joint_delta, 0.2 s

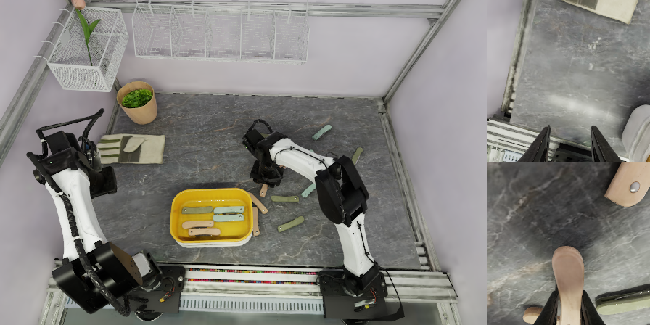R joints 39 127 97 -62 0 56, 318 -43 28, -3 -1 -100, -30 -95 2, 23. L joints 32 73 69 -73 3 13, 215 427 192, 23 8 -97, 31 -95 0, 40. Camera -96 43 936, 48 -1 -88, 2 -100 2

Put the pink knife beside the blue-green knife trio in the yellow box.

R529429583387516308481 L500500500500500500499
